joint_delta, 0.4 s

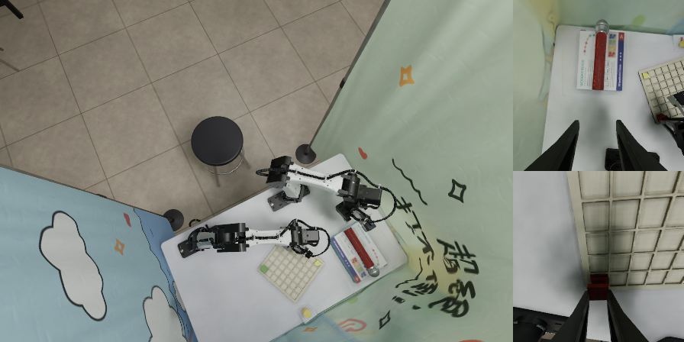R joints 65 120 91 -60 0 44, 166 133 37, 0 2 -100, 35 -94 -2, 24. L joints 49 67 67 -68 20 40, 206 378 198, 48 3 -88, 8 -100 1, 50. Camera 133 -10 1358, -22 11 -97, 46 89 0

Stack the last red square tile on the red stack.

R499523500500501500490 L500500500500500500499
